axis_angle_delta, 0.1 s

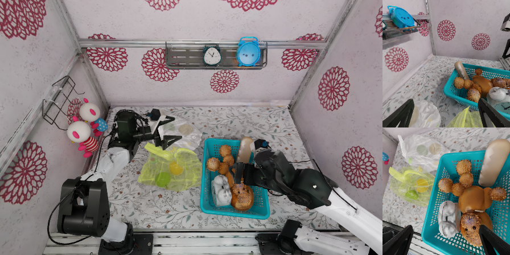R 192 -126 251, 58 37 -73, 12 -92 -38, 91. L 363 120 281, 31 -94 -11, -95 -31 -6, 91. Camera -127 61 885, 63 -1 -78, -1 -100 0

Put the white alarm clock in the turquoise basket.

right position: -0.3 0.1 0.5; rotation: 0.09 -0.09 0.99 1.3; gripper: 9.2
left position: 0.0 0.0 0.0; rotation: 0.29 0.09 0.95 0.1; gripper: 9.2
